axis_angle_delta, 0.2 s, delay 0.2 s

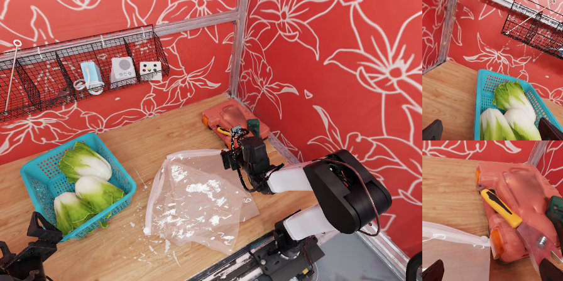R 345 -335 96, 88 -18 -43, -14 -98 14, 94. L 284 293 214, 99 15 -2, 15 -92 36, 94. Camera -88 2 742, 59 -32 -75, -47 -88 1

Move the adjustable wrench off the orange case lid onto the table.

right position: 1.4 -1.1 3.8; rotation: -0.01 0.77 0.64 12.3; gripper: 7.9
